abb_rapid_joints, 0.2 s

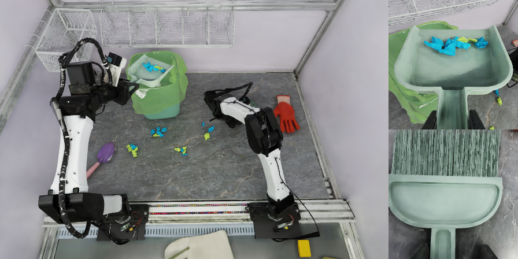R joints 28 134 100 -57 41 87, 437 -198 15, 29 -59 -76, -87 -48 4, 50. L joints 3 77 88 -47 34 15, 372 233 348, 69 -52 -50, -53 -84 13, 26. Camera -124 31 935, 48 -2 -88, -2 -100 1
T_ROB_R: MoveAbsJ [28.0,134.0,99.7,-56.8,40.8,87.5], vmax, fine, tool0;
T_ROB_R: g_MoveTo 49.8;
T_ROB_L: MoveAbsJ [2.9,77.3,87.7,-47.0,33.6,14.9], vmax, fine, tool0;
T_ROB_L: g_MoveTo 25.9;

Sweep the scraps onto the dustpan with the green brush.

T_ROB_R: MoveAbsJ [28.4,132.7,101.7,-57.9,40.7,86.9], vmax, fine, tool0;
T_ROB_R: g_MoveTo 49.5;
T_ROB_L: MoveAbsJ [-1.9,78.8,93.3,-53.2,26.4,-1.1], vmax, fine, tool0;
T_ROB_L: g_MoveTo 0.0;
